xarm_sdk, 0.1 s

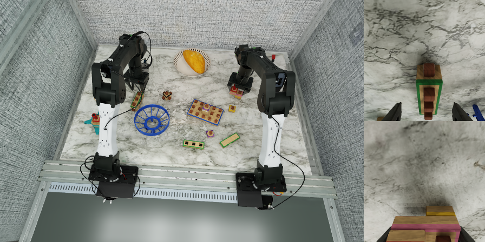R 445 -235 37, 0 -1 -100, -32 -95 1, 63. L 404 260 65, -24 6 -97, -24 -97 0, 54. Camera -173 11 865, 46 3 -89, 6 -100 0
right.set_servo_cartesian([444.9, -234.9, 37.0, 179.4, -0.3, -18.8])
right.set_gripper_position(572)
left.set_servo_cartesian([403.9, 259.7, 65.5, 180.0, 14.4, -14.0])
left.set_gripper_position(488)

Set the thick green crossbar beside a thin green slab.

right.set_servo_cartesian([443.9, -235.0, 35.1, 179.1, -0.1, -18.8])
right.set_gripper_position(195)
left.set_servo_cartesian([402.4, 259.7, 60.6, 179.8, 14.4, -14.0])
left.set_gripper_position(489)
